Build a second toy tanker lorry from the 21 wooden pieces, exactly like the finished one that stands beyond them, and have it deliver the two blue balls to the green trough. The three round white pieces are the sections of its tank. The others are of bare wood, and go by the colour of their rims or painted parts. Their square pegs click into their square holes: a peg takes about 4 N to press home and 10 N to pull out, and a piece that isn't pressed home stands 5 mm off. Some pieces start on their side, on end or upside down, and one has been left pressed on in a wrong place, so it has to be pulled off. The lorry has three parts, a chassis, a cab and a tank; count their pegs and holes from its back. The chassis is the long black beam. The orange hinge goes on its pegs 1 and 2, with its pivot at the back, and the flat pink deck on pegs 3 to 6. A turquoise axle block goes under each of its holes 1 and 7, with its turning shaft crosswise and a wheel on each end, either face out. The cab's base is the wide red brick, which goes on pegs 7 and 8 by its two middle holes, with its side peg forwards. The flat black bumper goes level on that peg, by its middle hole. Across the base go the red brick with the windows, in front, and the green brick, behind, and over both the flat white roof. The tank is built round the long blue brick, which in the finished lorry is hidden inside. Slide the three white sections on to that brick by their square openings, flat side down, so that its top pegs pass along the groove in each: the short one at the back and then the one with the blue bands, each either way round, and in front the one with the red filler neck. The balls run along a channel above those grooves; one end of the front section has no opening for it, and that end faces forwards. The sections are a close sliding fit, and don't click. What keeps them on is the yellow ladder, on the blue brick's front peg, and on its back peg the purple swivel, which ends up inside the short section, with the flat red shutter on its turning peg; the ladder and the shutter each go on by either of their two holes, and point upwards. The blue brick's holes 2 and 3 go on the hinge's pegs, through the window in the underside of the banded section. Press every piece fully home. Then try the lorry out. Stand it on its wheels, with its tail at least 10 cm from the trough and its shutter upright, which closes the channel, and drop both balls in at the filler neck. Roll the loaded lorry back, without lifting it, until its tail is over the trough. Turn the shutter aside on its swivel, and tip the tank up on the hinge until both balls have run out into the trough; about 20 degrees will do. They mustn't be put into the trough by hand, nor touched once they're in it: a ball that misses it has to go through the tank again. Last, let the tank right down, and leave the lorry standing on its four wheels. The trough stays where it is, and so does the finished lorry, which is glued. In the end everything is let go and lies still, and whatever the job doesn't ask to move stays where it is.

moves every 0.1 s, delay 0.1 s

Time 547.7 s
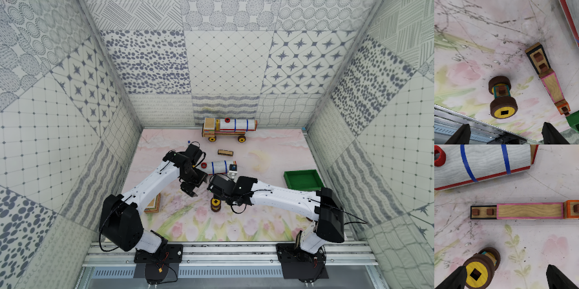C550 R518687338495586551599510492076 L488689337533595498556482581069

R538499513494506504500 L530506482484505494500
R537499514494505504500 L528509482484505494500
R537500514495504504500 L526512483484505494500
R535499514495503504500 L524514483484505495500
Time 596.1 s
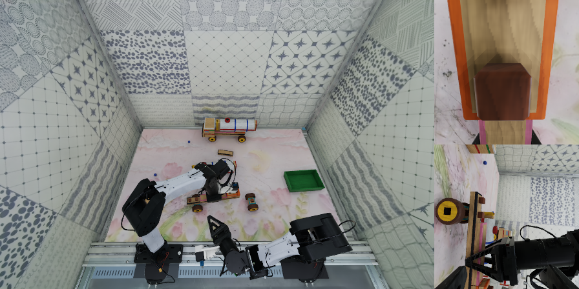C550 R497686302442509581493400506076 L503708335517599502514500401031

L498501500
L498501500500499501490
hold
L499501500
L499501500499499501490
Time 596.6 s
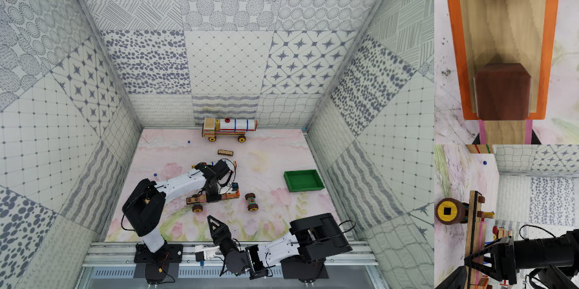C550 R497686302442509581493400506076 L502708335516599503514500401031

L499502500
L500503500
L500502500
L500502500499500501490
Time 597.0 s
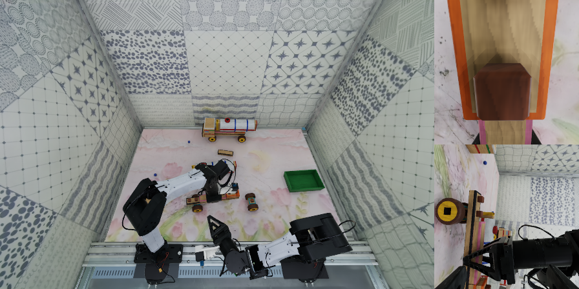C550 R497686302442509581493400506076 L502709335515599502514500401031

L499503500
L499504500499499502490
L500502500
hold
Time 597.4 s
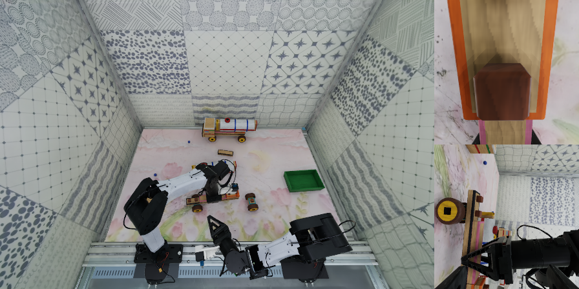C550 R497686302442509581493400506076 L502710335514599501514499401031

hold
hold
hold
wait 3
L501498500
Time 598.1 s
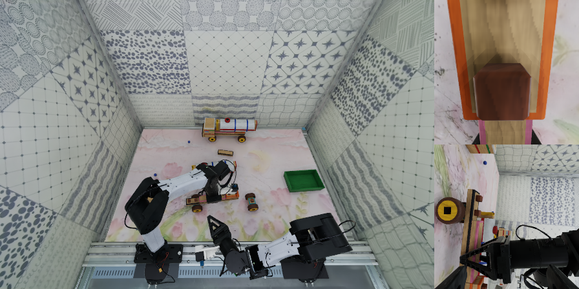C550 R497686302442509581493400506076 L502710335513599501514499401031

L501498500
L501498500
hold
hold
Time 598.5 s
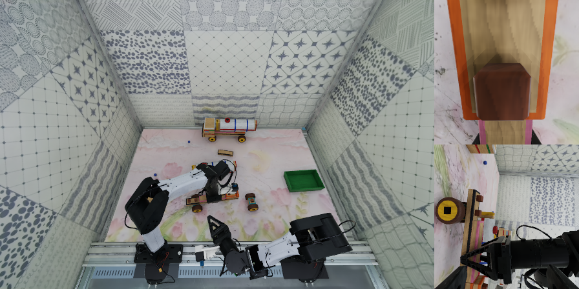C550 R497686302442509581493400506076 L502710335513599501515499401031

hold
L500501500500501499490
L500503500501500498490
L500506500500500497490
L500509499500500496490
L499509498500500496490
L501509497499501496490
L502510496498501496490
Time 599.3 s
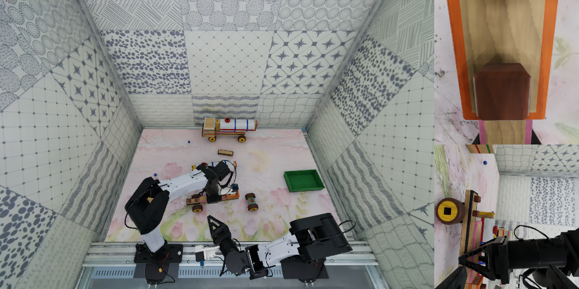C550 R497686302442509581493400506076 L502711335514599502515500401031

L501508496498501497490
L501507496498501497490
L499503497499500498490
L498500499500500498490
L498500499
L498500499
L498500499
L498500499
L498500499
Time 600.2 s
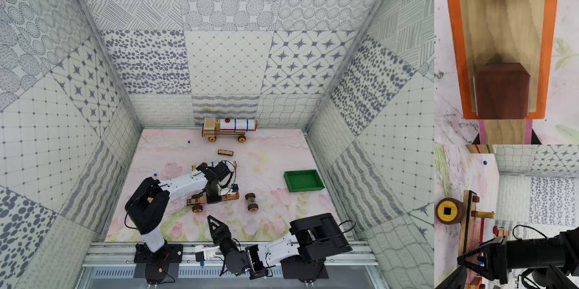C550 R497686302442509581493400506076 L502712335515599502515500401031

hold
hold
hold
hold
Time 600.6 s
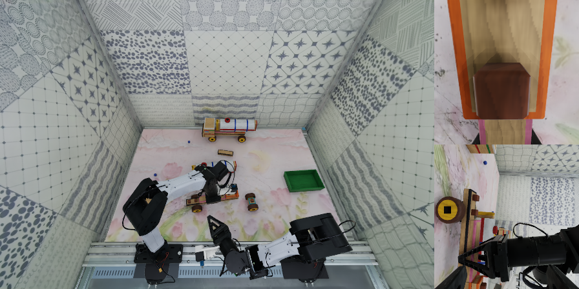C550 R497686302442509581493400506076 L502711335516599502515500401031

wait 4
R510502501499501500500
R520504501497502501500
R535506503494504501500 L500495499501500499490
R546506504491506502500 L500489500503500497490
R550507504489507503500 L500484500504500496490
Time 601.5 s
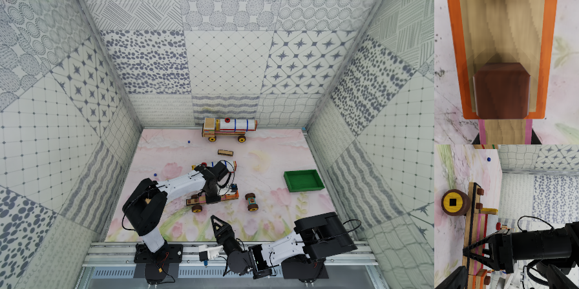C550 R502687302442512581492401509076 L502711335517599503515500401031

R553512505488509502500 L504479500503500497490
R555518506487510500500 L507474501503500498490
R558520507487511499500 L509471501504500499490
R549519507490509498500 L509471502504499499490
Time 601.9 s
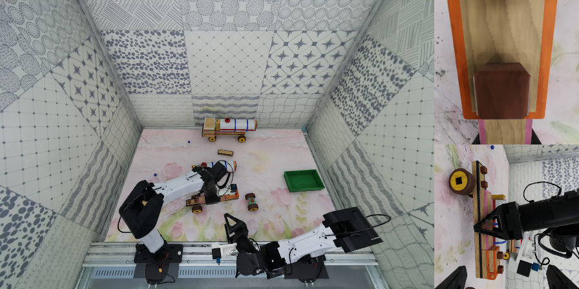C550 R514686302446520582499403523076 L502709334520598503514500401031

R551520508491510497500 L518473500503499500490
R553521508490510496500 L525476497
R558519507489510497500 L532478496501499502490
R549515506491509498500 L525487497500498503490
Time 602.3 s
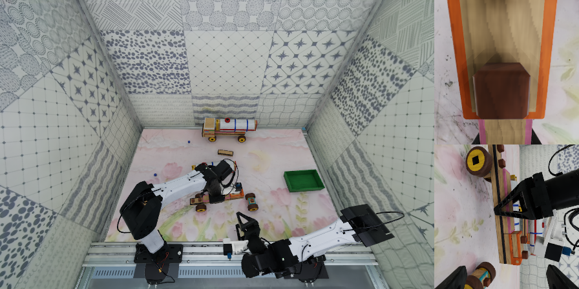C550 R528690304453531583502407536076 L511703332523597504511501401031

R547515506491508498500 L520495498500497505490
R544516506492507497500 L517499498500496505490
R542513505493506498500 L519498498501497505490
R539513505494505498500 L519497500502497504490
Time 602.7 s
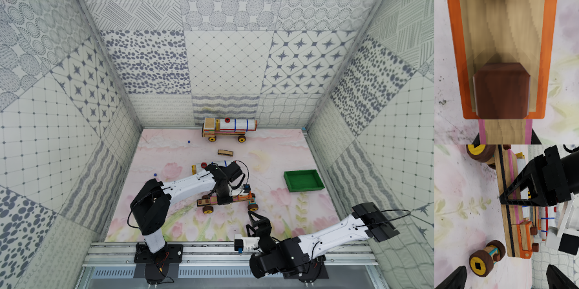C550 R539691305458538582506411544076 L518704330521598500511498401031

R535513505495504497500 L515496502502497504490
R527511504497503496500 L509494504503497504490
R523509503498503496500 L505496505503497503490
R520509503499502496500 L503498505503497503490
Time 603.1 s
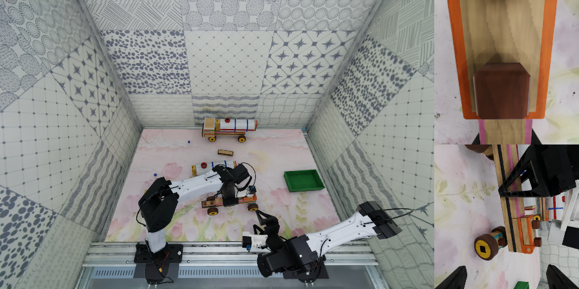C550 R545693306460542581507413549076 L522705329520598500512497401031

R520508503500502497500 L503500505503498503490
R519507503 L504501505503498503490
R519507503500501497500 L505502505503498503490
R519507504500502497500 L506501505504498502490
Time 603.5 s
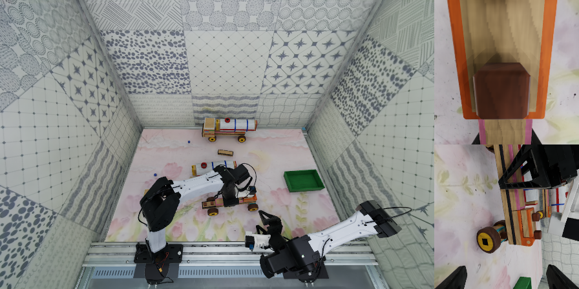C550 R548693306461544581507414550076 L522706329519598499513496401031

R517506504 L505500505504499502490
R514507504501501497500 L504498505504499502490
R511506503501501497500 L502497505504498503490
R510505503501500497500 L501497505503498503490
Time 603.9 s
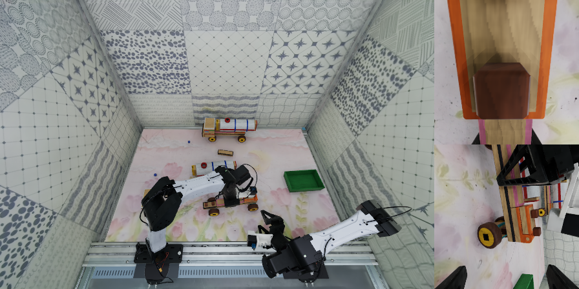C550 R550694306462545581509415552076 L523707329519598499513497401031

R509505503502500497500 L501497505503498503490
R508504503502500497500 L501497505504499503490
R507504503 L501496504503499502490
R504501502 L501495503
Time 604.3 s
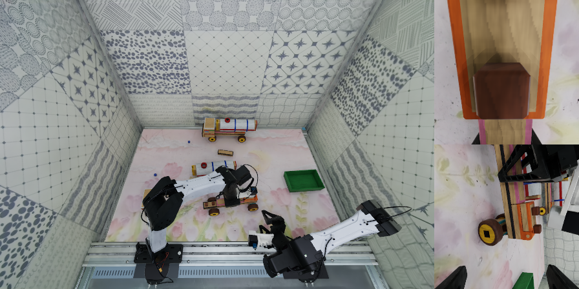C550 R552695306463545581507414551076 L523707329518598501513498401031

R502500501 L500497502
L499499501
hold
hold
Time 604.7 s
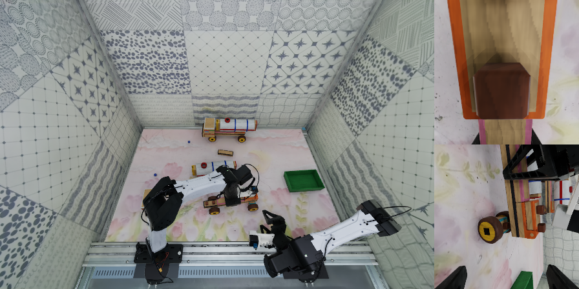C550 R552695307463545581506414551076 L523706330517599502514500401031

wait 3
L501502500
L501504500500501501490
L501504500
L501503501
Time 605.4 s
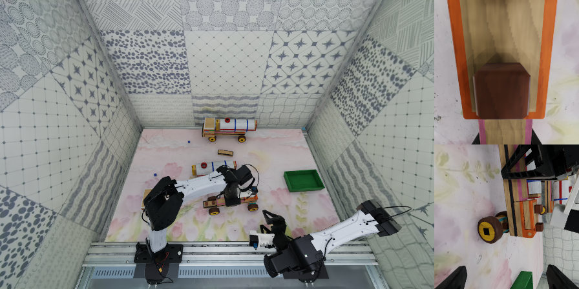C550 R552695307463545581506414551076 L523707330516599502514499401031

hold
L501499501
L501499501
L501499501
L501499501
L502499501
L502499501
L502499501
L502499501
L501499500
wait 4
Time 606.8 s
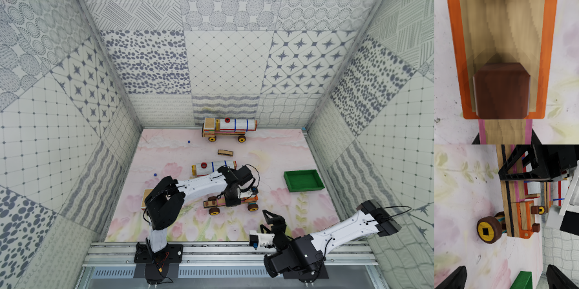C550 R552695307463545581506414550076 L523707330516599502513500401031

L499501500
L499502500500499499490
L499502499
L498503499
L496503498
L495504497
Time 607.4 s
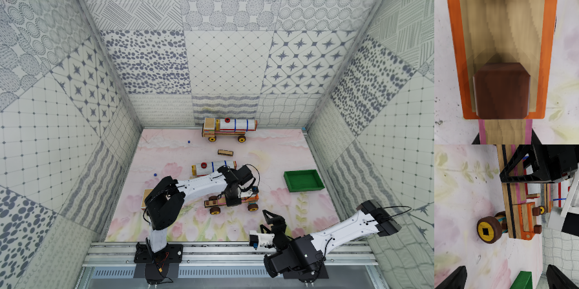C550 R552695307463545581506414550076 L524707331517598503513501401031

L495505497
L494505496
L495504497
L497502498499499501490
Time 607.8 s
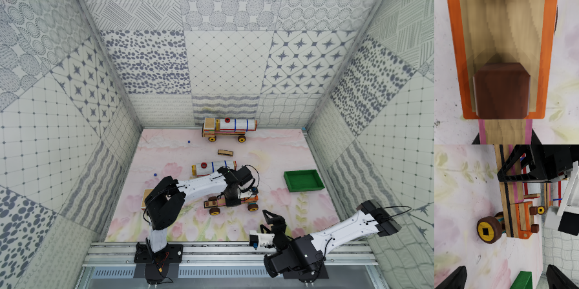C550 R552695307463545581506414550076 L524708330517599503513500401031

L497502498
L497502498
L497502499
L497502499
L497502499
L497502499
L497502498
L497502498
L497502499
L497502498
